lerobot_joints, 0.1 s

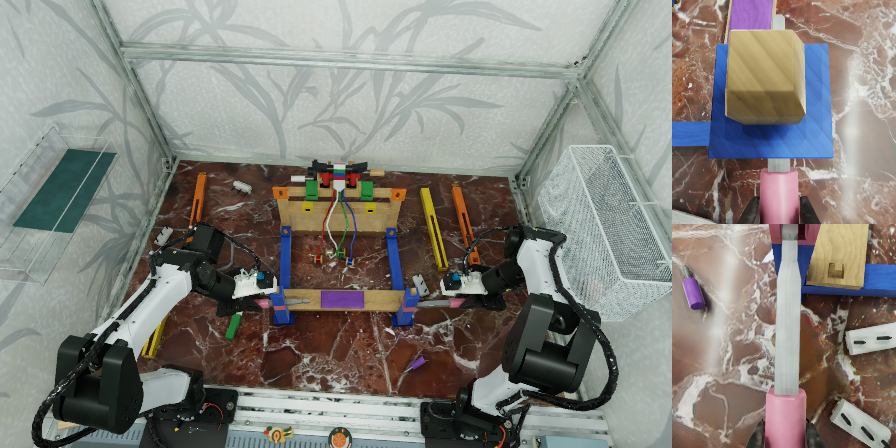R joints -16 92 67 -78 -25 -116, 239 -298 110, -7 46 -89, 99 14 -1, 20. L joints -7 70 48 -55 36 73, 204 176 113, 6 -59 -80, -99 -11 0, 21. Camera -155 -23 967, 57 3 -82, 6 -100 0
{"right_j1.pos": -15.7, "right_j2.pos": 91.7, "right_j3.pos": 67.1, "right_j4.pos": -77.6, "right_j5.pos": -24.7, "right_j6.pos": -116.3, "right_grip.pos": 22, "left_j1.pos": -7.1, "left_j2.pos": 70.0, "left_j3.pos": 47.6, "left_j4.pos": -55.5, "left_j5.pos": 35.8, "left_j6.pos": 72.9, "left_grip.pos": 22}

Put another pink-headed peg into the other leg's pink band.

{"right_j1.pos": -14.1, "right_j2.pos": 89.4, "right_j3.pos": 65.0, "right_j4.pos": -75.5, "right_j5.pos": -25.2, "right_j6.pos": -113.4, "right_grip.pos": 16, "left_j1.pos": -7.1, "left_j2.pos": 70.0, "left_j3.pos": 47.6, "left_j4.pos": -55.5, "left_j5.pos": 35.8, "left_j6.pos": 72.9, "left_grip.pos": 19}
